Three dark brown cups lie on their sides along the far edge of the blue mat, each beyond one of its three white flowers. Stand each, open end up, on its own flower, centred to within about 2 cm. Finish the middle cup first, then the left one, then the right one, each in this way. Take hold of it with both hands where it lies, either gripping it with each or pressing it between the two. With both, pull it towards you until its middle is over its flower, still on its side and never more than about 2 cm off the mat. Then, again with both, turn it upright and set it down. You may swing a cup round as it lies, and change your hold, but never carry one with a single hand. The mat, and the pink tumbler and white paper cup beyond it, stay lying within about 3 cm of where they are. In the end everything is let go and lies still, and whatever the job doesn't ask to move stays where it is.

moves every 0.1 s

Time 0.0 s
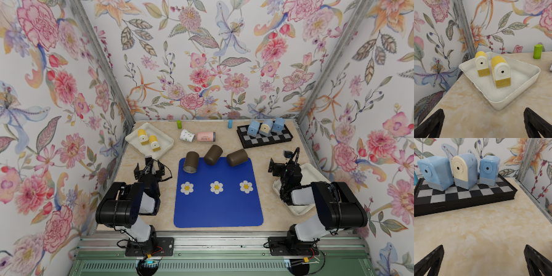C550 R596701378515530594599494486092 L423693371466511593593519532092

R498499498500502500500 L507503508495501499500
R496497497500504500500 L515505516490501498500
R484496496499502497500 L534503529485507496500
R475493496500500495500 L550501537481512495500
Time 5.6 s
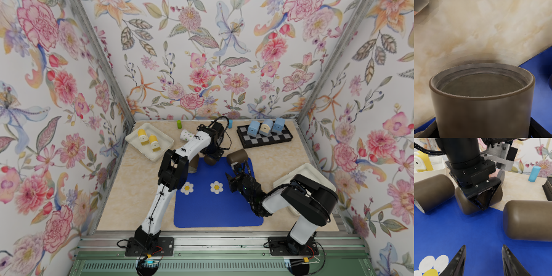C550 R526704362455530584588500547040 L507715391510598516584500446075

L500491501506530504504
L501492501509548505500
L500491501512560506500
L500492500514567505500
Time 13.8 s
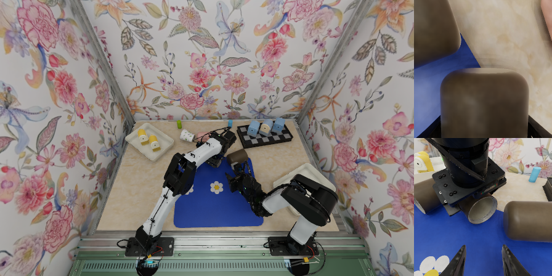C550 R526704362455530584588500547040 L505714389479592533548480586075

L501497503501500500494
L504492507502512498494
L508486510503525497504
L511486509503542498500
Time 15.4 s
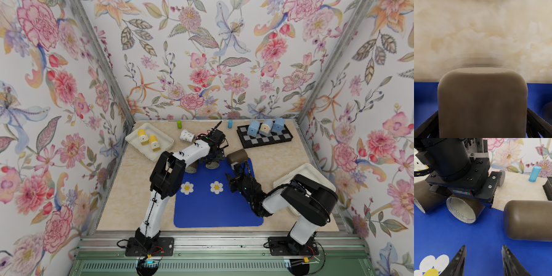C550 R526704362455530584588500547040 L505714388507594534599490507091

L508457503510504493500
R502498497499502500500 L507439505523508487500
R505496493498503501500 L508421509537511481500
R502492495500505504500 L507415508548512478500
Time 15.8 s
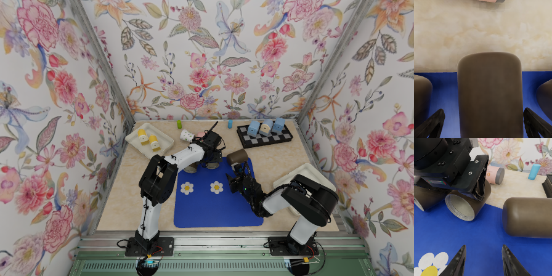C550 R527705361456531584589500546040 L502707384515588545599483500091

R496484497502505508500 L510414512555512476500
R489486500502504508500 L508426506556509479494
R486489503502503508500 L505432499557507482494
R484494509503500504500 L502445492554503488489
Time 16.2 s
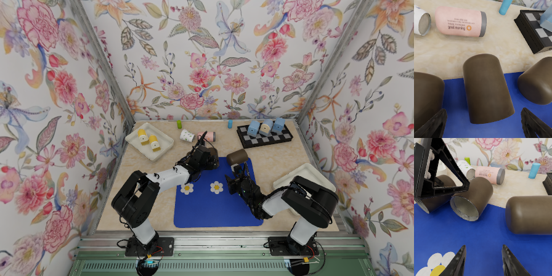C550 R525705360457530585589504544040 L499700377529562573595475483084

R482498514503498500500 L500452487553499491489
R483503519503496498500 L498467489547495497489
R484504523502495497500 L496480489542493501489
R488507527502496496500 L496494498534492505489
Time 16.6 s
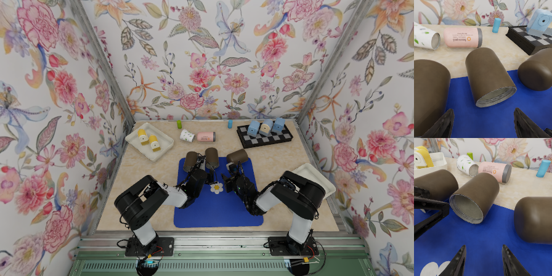C550 R521709365455532583588501547040 L497705369527537589596489476067

R490507529502497497500 L497504503528492507489
R491505525502498498500 L501494514523494502489
R492503521 L506484520519496497489
R494496513502500501500 L508473517515499493489
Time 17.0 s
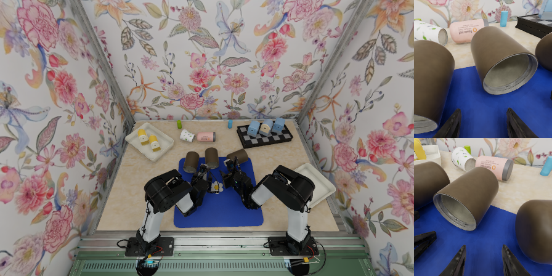C550 R520713371456535583588499548040 L496715369519529594598503480050

R495492508502500502500 L511471512511501492489
R495487505503501503500 L506478506507501494491
R495484505503501504500 L503486503504501495495
R495485505503501504500 L503486503504501495500
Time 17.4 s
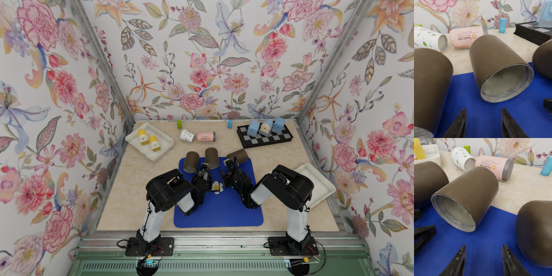C550 R520713372456535583588499548040 L497714370519526595598502480039

R496485506503501504500 L503486503504501495500
R496485506503501504500 L503486503505501496500
R496485506503501504500 L503485503505501496500
R496485506503501504500 L503486503504501496500
R496485506503501504500 L503487503504501496500
